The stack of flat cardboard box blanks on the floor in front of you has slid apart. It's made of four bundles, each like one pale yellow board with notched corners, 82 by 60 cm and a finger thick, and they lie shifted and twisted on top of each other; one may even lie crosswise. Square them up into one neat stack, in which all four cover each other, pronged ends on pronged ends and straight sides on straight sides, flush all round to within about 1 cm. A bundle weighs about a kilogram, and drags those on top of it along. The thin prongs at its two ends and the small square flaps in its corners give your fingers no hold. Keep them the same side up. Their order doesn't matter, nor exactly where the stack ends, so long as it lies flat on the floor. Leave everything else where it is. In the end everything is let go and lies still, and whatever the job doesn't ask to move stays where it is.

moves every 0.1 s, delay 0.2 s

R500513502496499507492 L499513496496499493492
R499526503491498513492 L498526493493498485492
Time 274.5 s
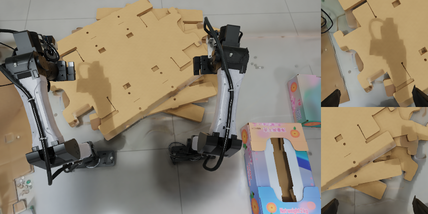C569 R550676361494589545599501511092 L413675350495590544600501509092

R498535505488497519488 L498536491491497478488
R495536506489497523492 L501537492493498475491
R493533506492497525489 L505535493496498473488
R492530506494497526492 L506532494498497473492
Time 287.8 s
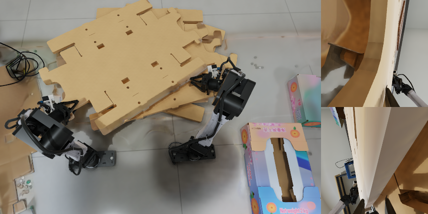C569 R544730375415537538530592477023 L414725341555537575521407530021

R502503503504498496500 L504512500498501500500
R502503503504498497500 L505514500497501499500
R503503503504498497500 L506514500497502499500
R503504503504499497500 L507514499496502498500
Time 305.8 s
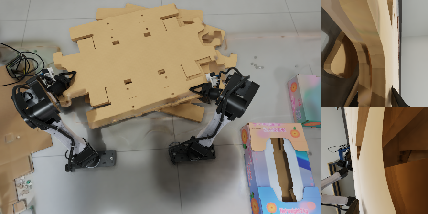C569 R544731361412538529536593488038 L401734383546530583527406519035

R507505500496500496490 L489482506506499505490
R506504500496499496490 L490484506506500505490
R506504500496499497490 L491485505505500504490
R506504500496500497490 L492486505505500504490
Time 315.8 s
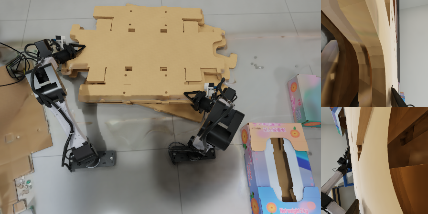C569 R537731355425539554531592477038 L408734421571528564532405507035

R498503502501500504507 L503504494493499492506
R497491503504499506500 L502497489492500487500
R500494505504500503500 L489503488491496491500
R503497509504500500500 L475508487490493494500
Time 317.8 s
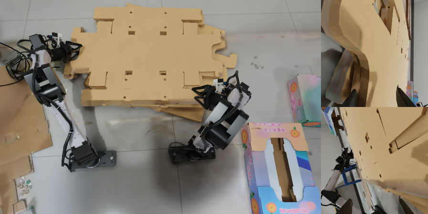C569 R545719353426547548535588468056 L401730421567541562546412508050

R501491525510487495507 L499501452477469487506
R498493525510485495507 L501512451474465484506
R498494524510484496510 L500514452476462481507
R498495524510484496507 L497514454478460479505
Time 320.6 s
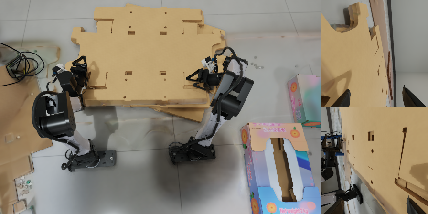C569 R542723369416552517553585502077 L416718391505522597518404521066

R497506504502500503500 L487524485492490482500
R498502503502500503500 L490514491495492485500
R498498503502500503500 L493508495497494487500
R499498502 L496504498498496489500
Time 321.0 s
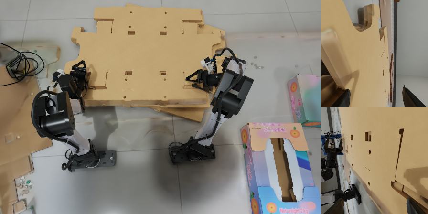C569 R541725370416551516553585503077 L414724388503528596511404527066

R500498502 L499503499499497492500
R501498502 L500501499500498494500
L500500500500499496500
hold
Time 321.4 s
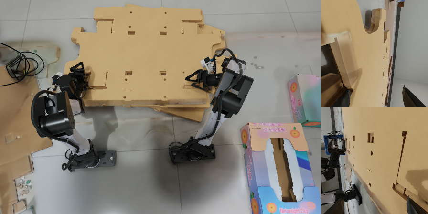C569 R541725370415549517551586505077 L413726387501530595503405530066

L501498501
L501498501
L501498501
L501498501
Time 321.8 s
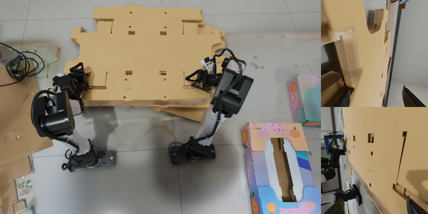C569 R541725370415549517551586505077 L413726386501530595499405530066

L501498501
L500498501
L501498501
L501498501
hold
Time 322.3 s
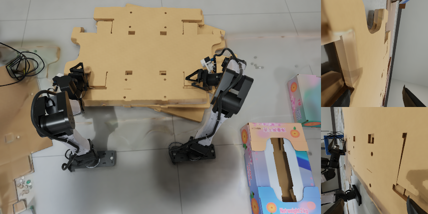C569 R541725371415549517551586505077 L413726386501530595499405530066

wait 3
R499509500 L500510501
R499515500 L499519502
R498519498 L500530500
R496516495497500501500 L501527497496500499500
R495514493496501501500 L501522496497500500500
R495514494497500501500 L501519496
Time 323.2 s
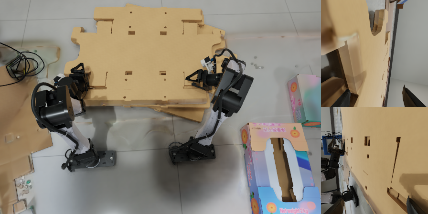C569 R542728372415550518551585507077 L412730388501528596500404528066

R495513493496500501500 L501521496497500500500
R495513494496500501500 L502520496497500499500
R495512494497500501500 L502517496497500499500
R494512493497500501500 L501517496497500499500
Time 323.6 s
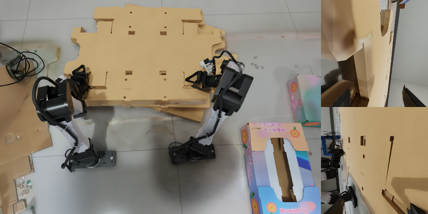C569 R542730372415550518551585507077 L412734388501527596500404527066

R494510493496500501500 L501513496
R494511493496500501500 L501513496
R494511493496500501500 L501512497
R494510493496500501500 L501511497
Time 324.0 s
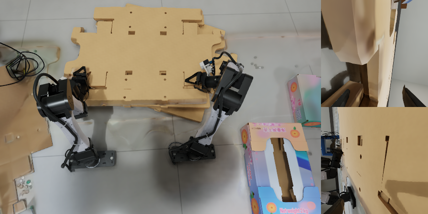C569 R541732372415550519552585507077 L412737388501528596500404528066

R494508493496500501500 L501509497
R495507493497500501500 L500506497
R495506493497500501500 L500505497
R495506493497500501500 L501505498
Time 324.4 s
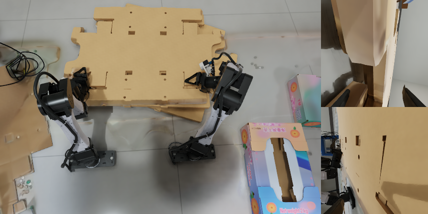C569 R541733372415550518552585507077 L412739388501528596500404528066

R495506494497500501500 L501505498
R496504495 L501504498
R498502497 L500503498
R499501499 L500502498
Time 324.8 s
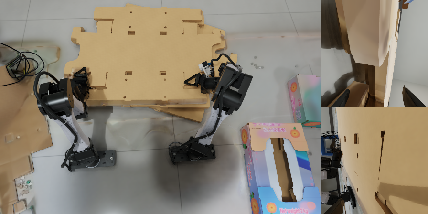C569 R540735371415550517551586505077 L412740388501529596500404529066

hold
hold
hold
hold
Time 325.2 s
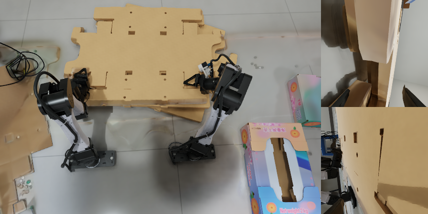C569 R540735370415550517551586504077 L412740387501530595499405530066

R499496500 L500500508
R499492500 L500500517
R499493500 L499498526
R500493501 L500495533
R501493501 L500495532
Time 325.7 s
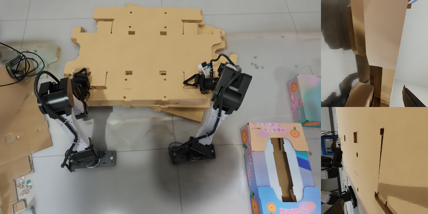C569 R540735370415550517551586504077 L412741389501531595499405531066

R501493501 L500495530
R501493501 L500496521
R501493501 L500496513
R501494502 L500496508501499500491
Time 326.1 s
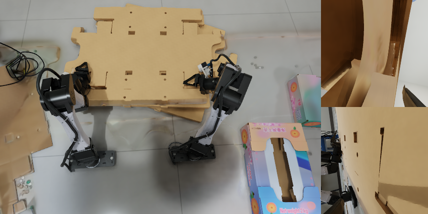C569 R540735370415549517551586504077 L412741397501531595500405531066

R501494503 L500496507501499500491
R501494503 L500495507501499500482
R501494502 L500495506501500500482
R501495502 L500497504501500500482
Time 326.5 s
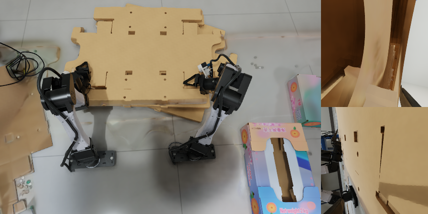C569 R539735370415549516550586503077 L412741399500531595500405531054

R501497502 L500494504502500500482
R501499502 L500495504502500500491
L500495504502500500491
R500500501 L500479505504500500491
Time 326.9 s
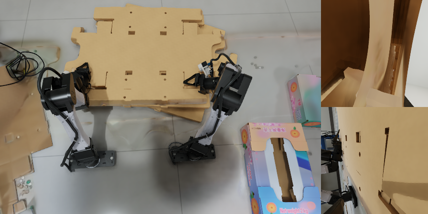C569 R540733370415550517551586504077 L412742399500532595500405532045

R498501500 L500464507506500501490
R498501500 L499454508507500501490
R497501500 L499439509510501501490
R496502500 L500430509512501501490
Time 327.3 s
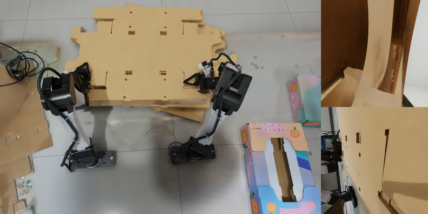C569 R540733371415550517551586505077 L412741399500532595500405532045

R496501500 L499426510513501500490
R495502499 L498419511516501500490
R496502498 L499427511516501499490
R496502497 L500422512518501498490
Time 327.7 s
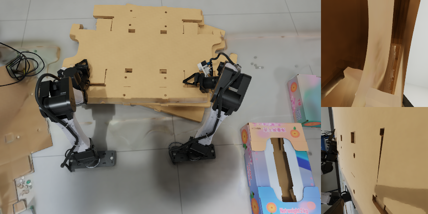C569 R539733371415550517551586505077 L412735399499534594503406535045

R497502496 L499426512518501498490
R497503496 L499428512519501498490
R496503496 L499422513520501498490
R496503496 L499423513520501498490
